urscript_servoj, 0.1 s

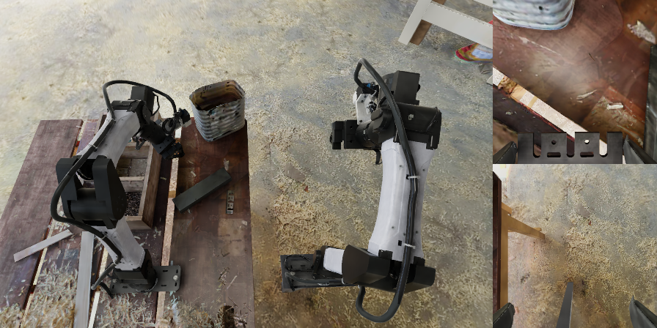R joints -14 78 99 -83 -6 -11, 279 -308 301, 48 0 -88, -2 -100 -1, 92. L joints -2 108 88 -59 19 50, 396 190 105, 17 -32 -93, -81 -58 6, 82. Camera -90 -29 866, 47 -2 -88, -4 -100 0
servoj([-0.2415, 1.3610, 1.7223, -1.4570, -0.1102, -0.1903]) # right
rq_move(0) # right
servoj([-0.0429, 1.8855, 1.5325, -1.0264, 0.3322, 0.8654]) # left
rq_move(28) # left

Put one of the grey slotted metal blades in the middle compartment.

servoj([0.0428, 1.7334, 1.5261, -1.0688, 0.2899, 0.7431]) # left
rq_move(44) # left
